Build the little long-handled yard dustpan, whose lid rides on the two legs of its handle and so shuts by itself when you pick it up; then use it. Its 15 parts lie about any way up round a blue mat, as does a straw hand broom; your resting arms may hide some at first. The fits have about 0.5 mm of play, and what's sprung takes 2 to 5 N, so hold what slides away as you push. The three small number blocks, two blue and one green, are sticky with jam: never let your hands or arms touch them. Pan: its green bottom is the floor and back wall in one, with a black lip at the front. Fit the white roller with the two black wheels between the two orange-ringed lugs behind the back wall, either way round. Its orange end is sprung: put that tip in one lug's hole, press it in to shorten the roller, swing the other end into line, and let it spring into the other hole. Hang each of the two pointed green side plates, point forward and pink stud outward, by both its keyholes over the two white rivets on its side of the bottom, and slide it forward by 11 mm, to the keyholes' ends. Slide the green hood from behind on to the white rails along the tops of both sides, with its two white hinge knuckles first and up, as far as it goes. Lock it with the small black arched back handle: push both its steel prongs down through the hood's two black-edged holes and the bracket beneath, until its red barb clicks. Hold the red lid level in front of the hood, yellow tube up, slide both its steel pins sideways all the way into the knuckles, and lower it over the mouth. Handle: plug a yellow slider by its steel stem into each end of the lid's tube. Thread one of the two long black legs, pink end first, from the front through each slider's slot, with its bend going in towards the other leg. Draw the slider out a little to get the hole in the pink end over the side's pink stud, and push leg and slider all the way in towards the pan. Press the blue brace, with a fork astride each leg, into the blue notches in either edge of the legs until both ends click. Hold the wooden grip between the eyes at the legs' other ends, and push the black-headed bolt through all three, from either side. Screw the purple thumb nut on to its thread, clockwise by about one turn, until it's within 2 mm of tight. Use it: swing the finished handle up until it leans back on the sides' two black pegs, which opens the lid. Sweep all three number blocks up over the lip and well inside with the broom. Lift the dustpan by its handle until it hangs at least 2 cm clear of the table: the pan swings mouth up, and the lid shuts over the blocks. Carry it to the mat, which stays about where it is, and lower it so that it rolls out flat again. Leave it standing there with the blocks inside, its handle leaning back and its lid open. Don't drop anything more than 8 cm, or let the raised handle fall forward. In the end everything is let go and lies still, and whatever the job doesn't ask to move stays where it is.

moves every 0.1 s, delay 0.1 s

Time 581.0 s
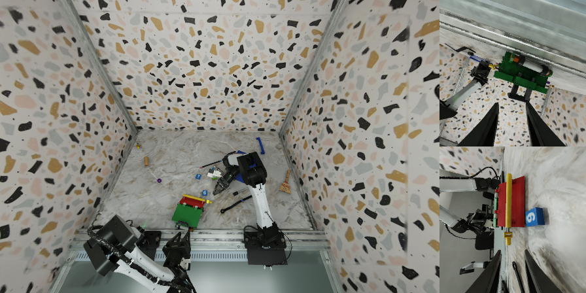C550 R498701334433529432507594533036 L471697293515552584408539492043

R502494496496500498500 L516500499483485479500
R502494496496500498500 L517498499484485479500
R502494496496500498500 L519497499484485479500
R502494496496500498500 L521495500484485478500
